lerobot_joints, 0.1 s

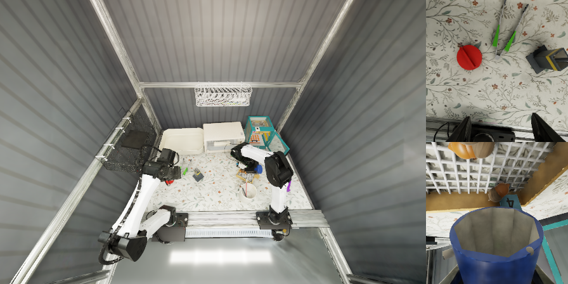R joints 30 114 82 -85 34 -29, 281 -251 99, -5 -68 -73, 94 -29 20, 61. L joints -13 58 64 -77 -7 -21, 197 282 206, 33 5 -94, 16 -99 1, 60. Camera -115 49 882, 63 0 -77, -1 -100 -1
{"right_j1.pos": 30.1, "right_j2.pos": 114.4, "right_j3.pos": 82.2, "right_j4.pos": -85.2, "right_j5.pos": 34.4, "right_j6.pos": -29.4, "right_grip.pos": 66, "left_j1.pos": -12.6, "left_j2.pos": 58.3, "left_j3.pos": 64.0, "left_j4.pos": -77.0, "left_j5.pos": -7.1, "left_j6.pos": -21.1, "left_grip.pos": 65}

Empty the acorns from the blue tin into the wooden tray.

{"right_j1.pos": 30.2, "right_j2.pos": 112.8, "right_j3.pos": 84.8, "right_j4.pos": -87.5, "right_j5.pos": 32.4, "right_j6.pos": -30.7, "right_grip.pos": 55, "left_j1.pos": -12.6, "left_j2.pos": 58.3, "left_j3.pos": 64.0, "left_j4.pos": -77.0, "left_j5.pos": -7.1, "left_j6.pos": -21.1, "left_grip.pos": 64}
